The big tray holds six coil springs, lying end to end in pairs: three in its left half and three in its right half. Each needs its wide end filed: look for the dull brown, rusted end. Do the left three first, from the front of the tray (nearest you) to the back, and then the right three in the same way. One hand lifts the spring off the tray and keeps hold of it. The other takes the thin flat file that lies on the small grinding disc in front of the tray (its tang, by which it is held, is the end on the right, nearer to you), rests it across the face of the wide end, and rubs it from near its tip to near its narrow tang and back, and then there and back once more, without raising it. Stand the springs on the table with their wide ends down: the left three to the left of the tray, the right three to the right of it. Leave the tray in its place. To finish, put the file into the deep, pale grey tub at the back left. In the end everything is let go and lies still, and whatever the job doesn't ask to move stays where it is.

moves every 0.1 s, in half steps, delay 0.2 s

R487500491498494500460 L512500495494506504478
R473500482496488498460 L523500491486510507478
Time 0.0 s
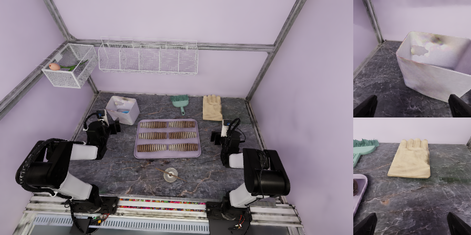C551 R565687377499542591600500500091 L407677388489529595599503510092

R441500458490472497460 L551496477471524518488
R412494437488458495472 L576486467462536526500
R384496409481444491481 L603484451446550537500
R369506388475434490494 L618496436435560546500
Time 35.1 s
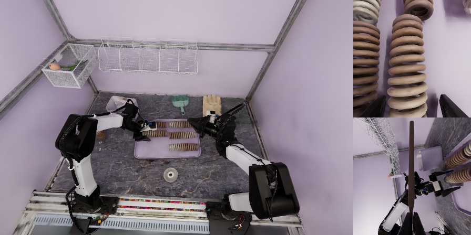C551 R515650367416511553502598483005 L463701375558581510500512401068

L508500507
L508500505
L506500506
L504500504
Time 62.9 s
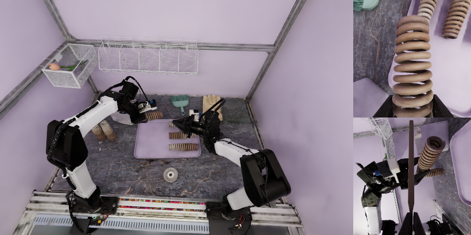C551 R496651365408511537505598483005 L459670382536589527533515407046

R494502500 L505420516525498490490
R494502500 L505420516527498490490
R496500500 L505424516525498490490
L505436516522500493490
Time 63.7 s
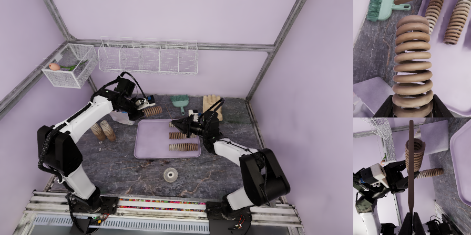C551 R495651365408511537505598483005 L459661383538585535535522409046

L502496508
L500502506
L500506502
L500508502
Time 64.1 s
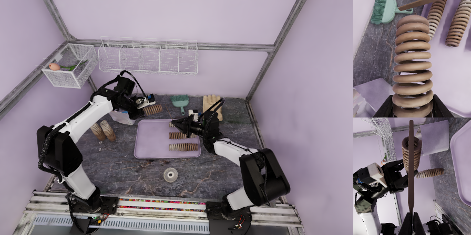C551 R495651365408511537505598483005 L460659384539584537535524409046

L500508502
R492500499500496500496 L500508502
R484500497500494500496 L500506502
R478500495500492500496 L500508502
R477502491500492500496 L500506500
R484502493500494500496 L500508500
R490500495 L500506498
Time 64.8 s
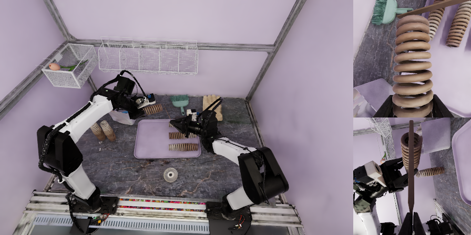C551 R493651364407511535505598483005 L460659384539584537535524409046

R494500496
R494500496500496500496
R494500496
R492500497
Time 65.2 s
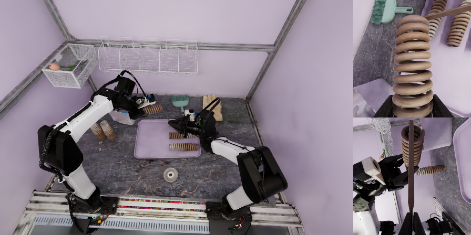C551 R491651364406511533506598483005 L460659384539585537535524409046

R492502497
R500500500500500500496
R500500500
hold
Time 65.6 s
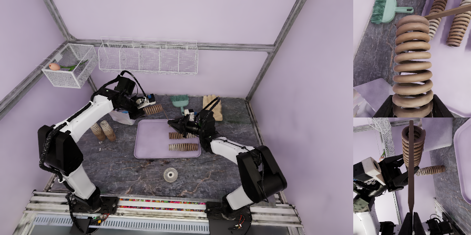C551 R490651364406511533506598483005 L460659384538585537535524409046

hold
R500502494
R499504490
R499504490
R499506488
R494508500
R491510513496498498496
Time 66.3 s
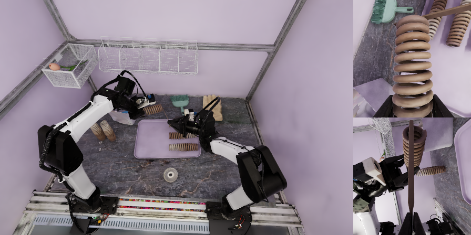C551 R490650364407511534505598483005 L460659384538585537535524409046

R486512527
R480512537
R481514541
R479518545
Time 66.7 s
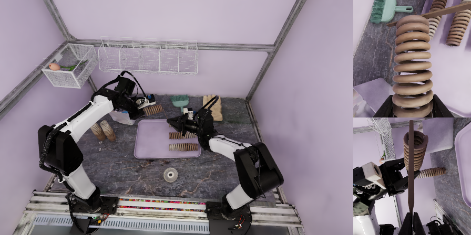C551 R489651368407511534506598483005 L460660384538585537535524409046

R477516546
R477514548
R479514543
R478514539
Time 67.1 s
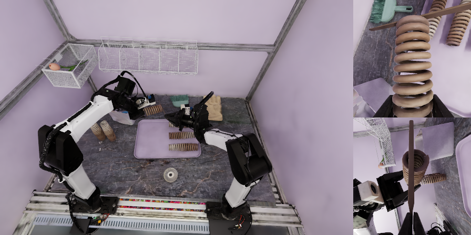C551 R485653376407512534506598483005 L460660384538585537535524409046

R482516533
R484516529498496500496
R492512502496494500496
R501508478496494498496
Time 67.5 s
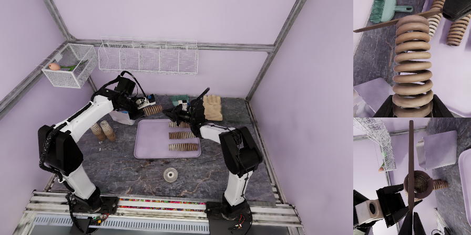C551 R482654384407511535506599484005 L460660384538585537535524409046

R509500455496494498496
R516498441496494498496
R522488429498494500496
R521478427
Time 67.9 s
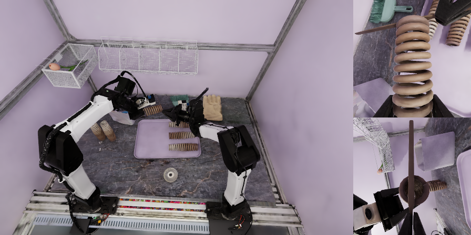C551 R483656384407512535506598482005 L460660384538585536535523409046

R521480425
R521482425
R521486427
R520488431
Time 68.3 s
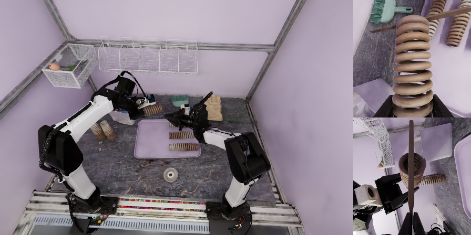C551 R486654375407512534506598482005 L460660384539585536535523409046

R516490437
R514494441
R506502470
R498508492
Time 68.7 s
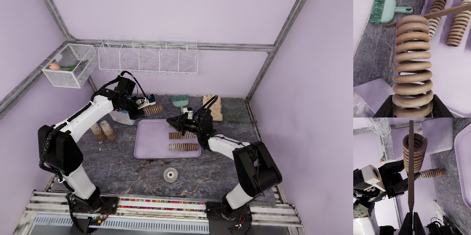C551 R489651367407511535505598483005 L460660384539585537535523409046

R489514515496496498496
R482516531496496498496
R479516541496496498496
R477514546
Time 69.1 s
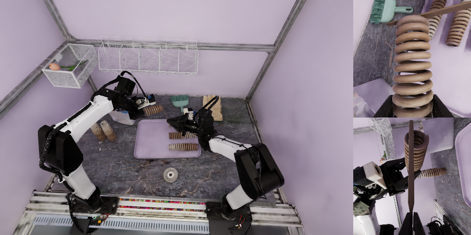C551 R489651367407511535505598483005 L460660384539585537535523409046

R477514546
R477516546
R479516541498494500496
R480516539498494500496
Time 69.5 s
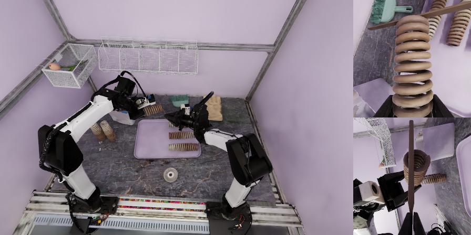C551 R485653376407512535506598483005 L460660384538585537535524409046

R482514533498494500496
R484512529500494500496
R494508502498494500496
R503504478496494500496 L504498500
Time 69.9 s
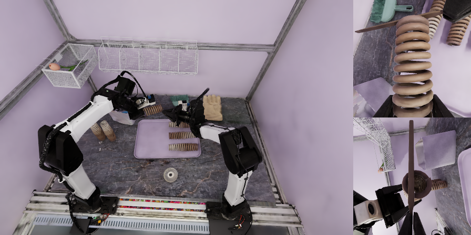C551 R482654384407511535506598483005 L459660384538585537535524409046

R511500457496494500496 L504498500
R516498441496494498496 L504498500
R520486431498494500496 L502498500
R522474429
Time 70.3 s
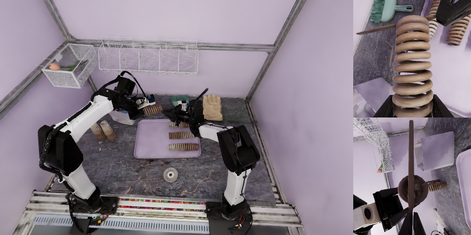C551 R482656384407512535506598481005 L460660384538585537535524409046

R521476427502494500496
R520482429500494500496
R514490443
R511496449
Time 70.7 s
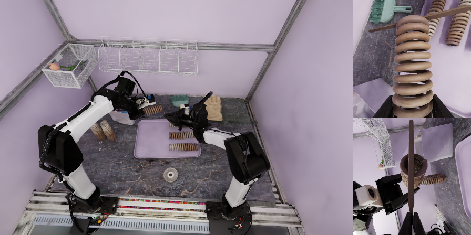C551 R486653376407512535506598482005 L460660384538585536535523409046

R509502453498494498496
R509504453498494498496
R509502455498494498496
R507502459498494500496
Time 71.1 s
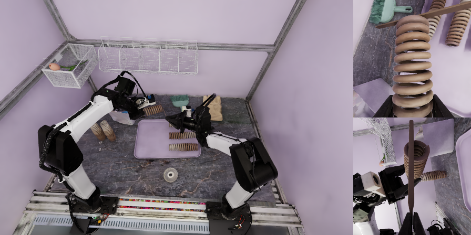C551 R488651370407511535505598483005 L460660384539585536535523409046

R507502459498494498496
R508504461498494498496
R508502461
R506504464498494498496
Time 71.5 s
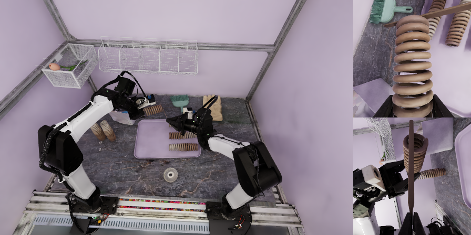C551 R489651367407511535505598483005 L460660384539585536535523409046

R504506470498494498496
R502508474498494498496
R500510476498494498496
R500510476498494498496
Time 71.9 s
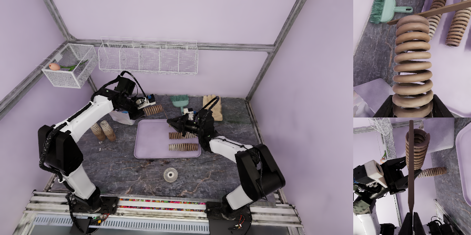C551 R489650365407511535505599484005 L460660384539585536535523409046

R501508478498494498496
R499506480
R499502486
R497502488
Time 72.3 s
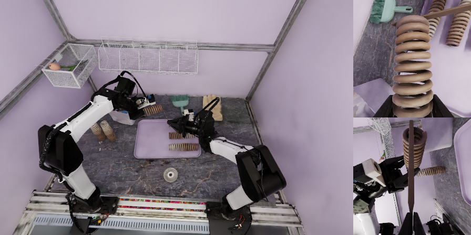C551 R490651364407511534505598483005 L460660384538585536535523409046

R497502490
R496502492
R496502492
R496502494
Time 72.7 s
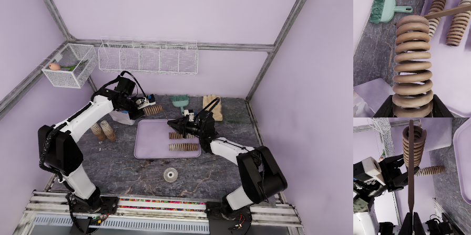C551 R490651364407512534506598483005 L460660384538585536535523409046

R498502494
R498502494
R498500494
R498500496
R498500496 L502498502
R498500496 L502496502
L502498502
L502496502
L502498502
L502498502
L502498502
R508500501500502500496 L502498502
R518500507500506500496 L502498502
R535500514500510500496 L502498502
R548498523500514500496 L502496502
R547496511494518494496 L496502500502502508490
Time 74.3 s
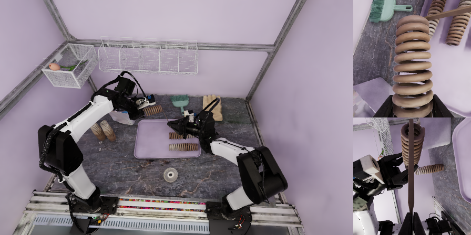C551 R490652362406512532506598482005 L460660384538585536535523409046

R540494499487522489496 L490510495501504518490
R542496463472524472496 L473522486501508542490
R546506437461528458496 L455532479502512564490
R550530401452530437496 L428544470500516590490
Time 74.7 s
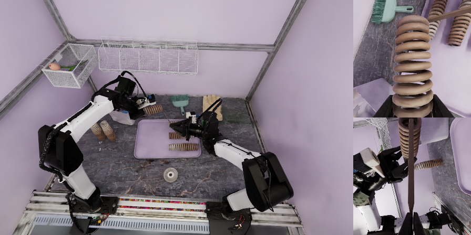C551 R493650358405514529508597479005 L460660384536585538533526409046

R555550380449532421496 L406558464497520610490
R566586374454532403496 L381564457492522625490
R578616369461534390496 L365564456486526633490
R583642379480532379496 L353558453483528637490
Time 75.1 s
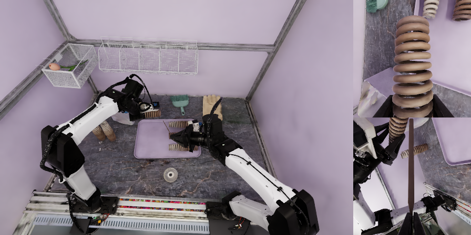C551 R494645336410537524527589464005 L456662381512590542514540410046

R587648390500530374496 L343556450479530642490
R579644425528526374496 L342550448475532644490
R569634458552522376496 L345538452475534646490
R542624501577516385496 L363528460476530634490
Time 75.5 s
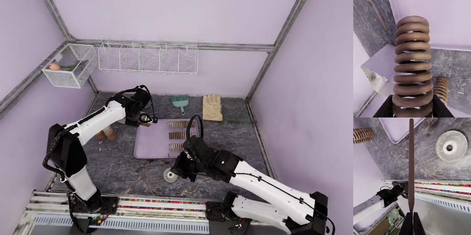C551 R496662304437577510568561460005 L443668377473586544480539410046

R516606531594506398496 L380520469480528622490
R490570561601498422496 L407520480484520597490
R466536572601488444496 L425530485487516579490
R463506578588488464496 L441534486488510563490
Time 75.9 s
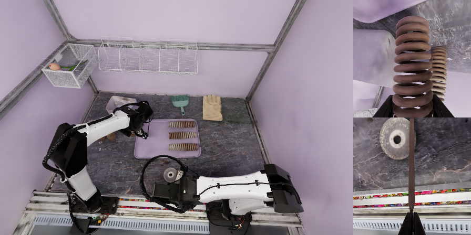C551 R498688290488596524597517480005 L428675373444569545454519413046

R467490576575488475496 L449540483487506555490
R483472573559494488496 L453532483487502551490
R492464567550498493496 L453524481489502547490
R500464560542500495496 L450514477487502547490
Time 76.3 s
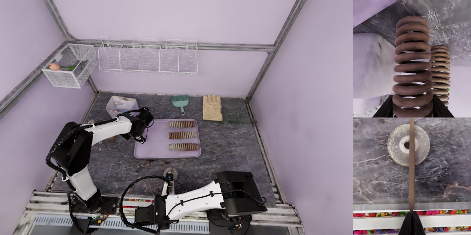C551 R492696291502588547600501493005 L426682374439563548448514415046

R501466556538502496496 L450514471485500545490
R503468554536502494496 L450514467481500543490
R501470554536502494496 L450514465481500543490
R505472552534502494496 L450514465479500545490
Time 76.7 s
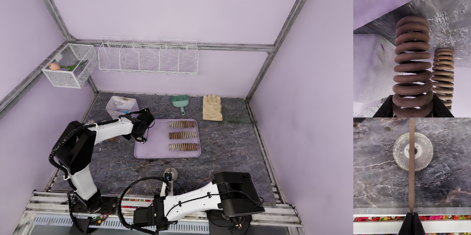C551 R491695293501586551600502494005 L426683375438560550448516416046

R509474546532502494496 L450514465479500543490
R508476538526500496496 L450514465479500543490
R504480532522500499496 L454512465479500541490
R502484526518500501496 L460512466478500535490
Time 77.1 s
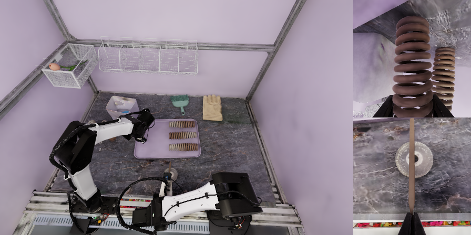C551 R491694295503582557600500495005 L426683376437558551447516417046

R499488518514500501496 L466512470478500527490
R499492512508500501496 L474512472479500517490
R500496506 L480512473479500511490
L480512473481500509490
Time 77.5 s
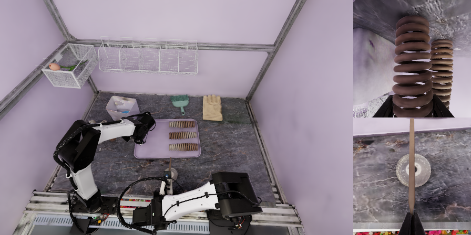C551 R491692298503578563600500495005 L423683375430550551446510416046

L482512475481500509490
L487512479484500505490
L491510485486500503490
L495510488490500501490
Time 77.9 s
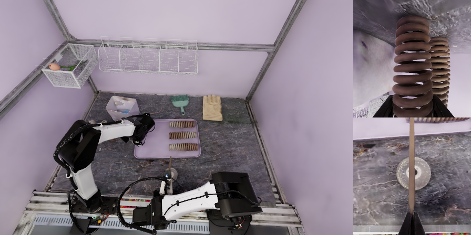C551 R491691299503577564600500495005 L421683373428549549446505416046

L498508492492500499490
L500508494494498498490
L500508494494500498490
L500508496
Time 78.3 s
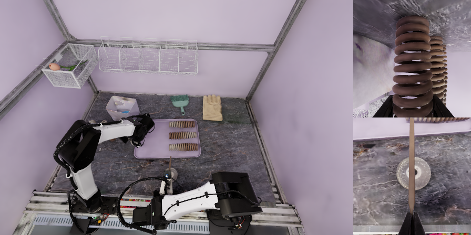C551 R491691299503577564600500495005 L420683372427549548445501416046

L502508498
L502506498
R502510498 L502506498498500496524
R502516498 L502506498498500498524
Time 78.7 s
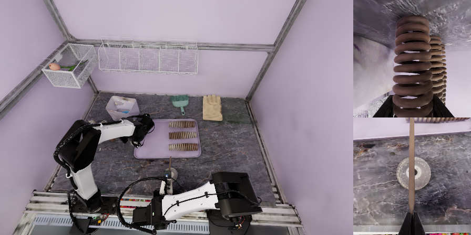C551 R491691299503577564600500495005 L420683372427549548445500416046

R502530498498498500496 L502506498498500498522
R500542498 L504490508508500500500
R498556496 L507480516514500499500
R494564496 L507478516514500499500
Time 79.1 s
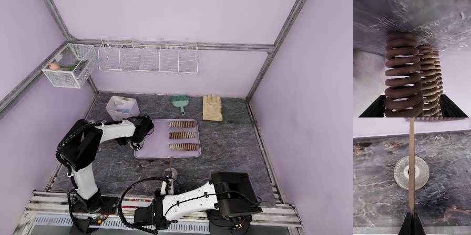C551 R493694299504577564600500495005 L419687369427553543446494416068

R492556497 L507478516514500499500
R488546497 L507480516514500499500
R488532495 L507480514512500497500
R488524495 L505484512510500497500
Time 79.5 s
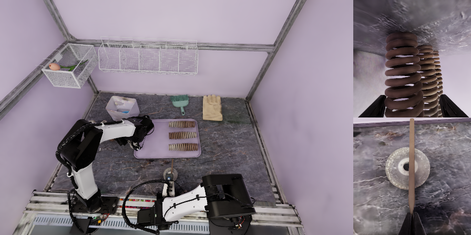C551 R494702299504576565600499495005 L419686369427553544446495416069

R494518496 L504486508508500498500
R496514496 L502490504
R498512496498496498520 L502492502
R498512496498496498520 L500494500
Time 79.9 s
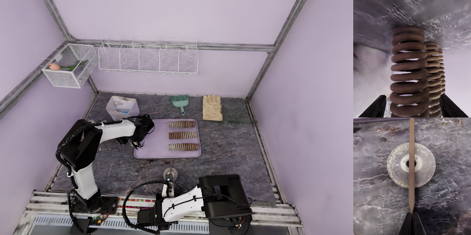C551 R493704299503576564600501495005 L420685371427551546446498416069

R500510496498498498515
R500508496
R500506496
R500504496
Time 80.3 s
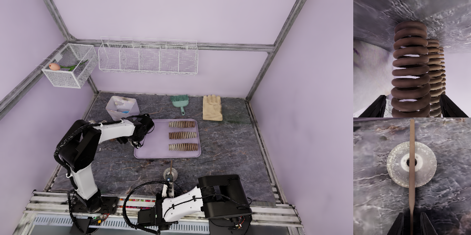C551 R493705299502576564600501495023 L420684371428551546446499416069

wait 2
R500492498
R500482500
R500460500
R500438498
R496418506496494494540
R497404516493490486540
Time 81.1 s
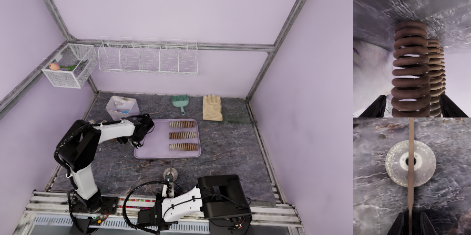C551 R493704299503577564600499495023 L420684371428551546446500416069

R504414538482476467528 L506500496
R513426555473464450507 L511498491
R521444575460444436500 L525490482
R521454583449428427500 L538484474
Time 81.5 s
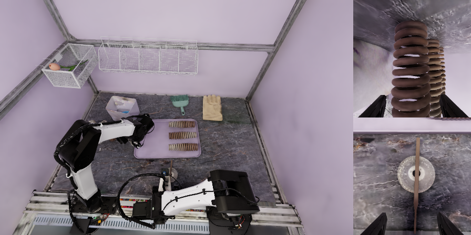C551 R491693303506580560600493501067 L420684371428551546446500416069

R522460589440412432500 L552478461502498498460
R520468591434402436500 L557478448506494494460
R517484555449420453500 L533492456500492496473
R511492517466444470500 L510506467494492500494
